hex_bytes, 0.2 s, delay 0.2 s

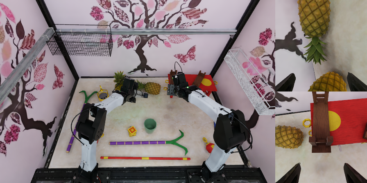R 254 707 594, 9 71 70, 99 -1 -12, 76. L -15 763 630, 30 65 70, -15 76 -64, 92. Camera 880, 0 77 63, 100 0 0

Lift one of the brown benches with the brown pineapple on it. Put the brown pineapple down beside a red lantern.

8008008008008008002D57D778E8988168387B5000
